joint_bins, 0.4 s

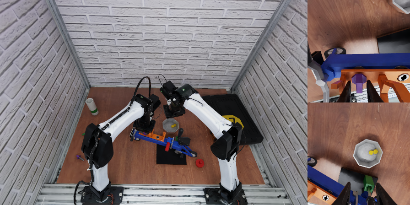R joints 39 119 126 -82 6 23, 360 -39 192, 24 6 -97, 25 -97 0, 39. L joints -35 106 97 -81 1 -18, 278 104 144, -3 -1 -100, -30 -95 2, 23. Camera -115 66 891, 63 -1 -78, 1 -100 2

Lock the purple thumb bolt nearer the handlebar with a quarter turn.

128 128 128 128 128 128 105 128 128 125 131 128 128 62
